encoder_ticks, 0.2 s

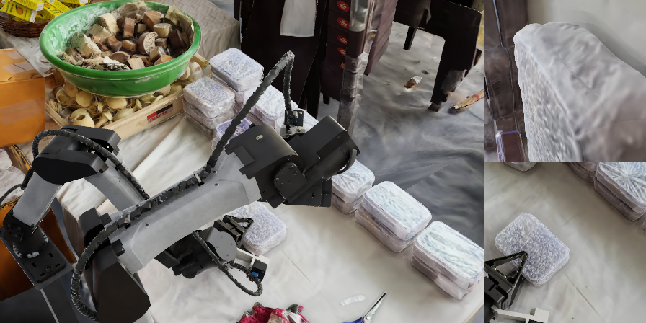R joints -15 86 100 -75 -36 -46, 341 -220 318, 53 46 -71, 65 -76 0, 93. L joints -58 124 64 17 -57 54, 364 -89 40, 92 10 -38, -38 0 -93, 66. Camera -118 -596 917, 50 53 -68, 73 -68 0
1876,3026,3187,1195,1638,1524,93,1384,3464,2782,2237,1400,2659,66

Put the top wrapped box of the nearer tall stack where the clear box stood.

1876,3026,3187,1195,1638,1524,93,1352,3439,2764,2210,1376,2625,66
